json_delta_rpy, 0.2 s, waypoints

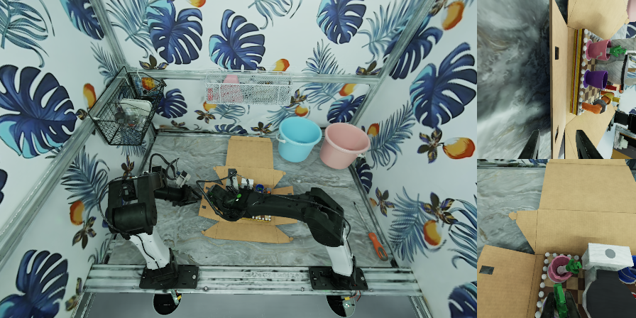R 315 87 120, 81 -2 -58, -1 -100 2, 10. L 294 245 67, 16 -76 -63, -3 -64 77, 34. Camera -135 84 854, 64 -2 -76, 0 -100 3

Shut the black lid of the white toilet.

{"right": {"position": {"x": -1.8, "y": 2.3, "z": -6.9}, "rotation": {"roll": 0.0, "pitch": 0.1, "yaw": 0.0}, "grip": 0.04}, "left": {"position": {"x": 0.4, "y": 0.2, "z": 1.3}, "rotation": {"roll": -0.1, "pitch": -0.3, "yaw": -0.2}, "grip": 0.35}}
